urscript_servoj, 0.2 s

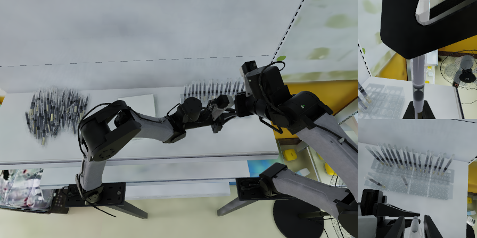R joints 32 54 62 -57 14 16, 237 -204 246, 65 14 -75, 20 -98 -1, 25. L joints -60 117 61 51 18 1, 233 -200 158, 19 -98 -11, -98 -19 0, 9. Camera -132 -4 831, 46 0 -89, -3 -100 -2
servoj([0.5617, 0.9507, 1.0797, -0.9897, 0.2432, 0.2759]) # right
rq_move(187) # right
servoj([-1.0476, 2.0433, 1.0615, 0.8844, 0.3220, 0.0217]) # left
rq_move(230) # left

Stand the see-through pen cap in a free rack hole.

servoj([0.5611, 0.9546, 1.0833, -1.0050, 0.2428, 0.2863]) # right
rq_move(186) # right
rq_move(255) # left
